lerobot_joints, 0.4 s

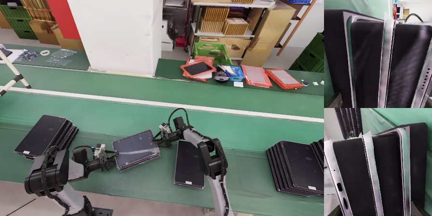R joints 24 141 103 -31 -70 23, 394 38 66, -27 91 -31, 7 -30 -95, 78. L joints 23 101 18 32 74 -39, 279 251 55, 53 -82 -21, 10 -19 98, 92. Camera -42 -14 890, 66 4 -75, 10 -99 3
{"right_j1.pos": 23.8, "right_j2.pos": 140.9, "right_j3.pos": 102.8, "right_j4.pos": -31.1, "right_j5.pos": -70.4, "right_j6.pos": 23.2, "right_grip.pos": 84, "left_j1.pos": 22.7, "left_j2.pos": 100.9, "left_j3.pos": 18.0, "left_j4.pos": 32.0, "left_j5.pos": 74.2, "left_j6.pos": -38.9, "left_grip.pos": 99}

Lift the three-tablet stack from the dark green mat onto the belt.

{"right_j1.pos": 24.1, "right_j2.pos": 139.8, "right_j3.pos": 102.6, "right_j4.pos": -31.6, "right_j5.pos": -71.5, "right_j6.pos": 23.7, "right_grip.pos": 82, "left_j1.pos": 22.8, "left_j2.pos": 99.7, "left_j3.pos": 18.4, "left_j4.pos": 31.6, "left_j5.pos": 76.3, "left_j6.pos": -38.1, "left_grip.pos": 100}
